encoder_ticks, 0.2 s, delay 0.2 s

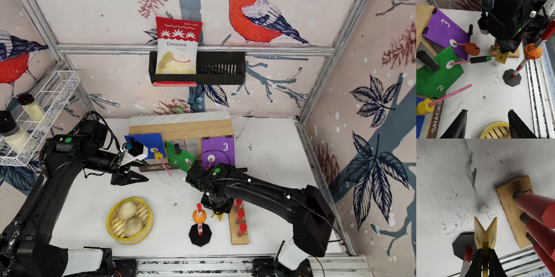R joints 55 93 74 -70 8 77, 187 -83 120, 10 -8 -99, -38 -92 3, 6. L joints -4 77 81 -81 52 75, 233 155 287, 8 -78 -62, -99 -11 1, 45. Camera -116 -31 883, 63 -2 -77, -1 -100 2
2674,3109,2885,1253,2141,2929,6,2005,2921,2966,1123,2638,2896,45

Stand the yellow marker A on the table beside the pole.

2670,3122,2813,1367,2164,2930,0,2005,2921,2966,1123,2638,2896,46
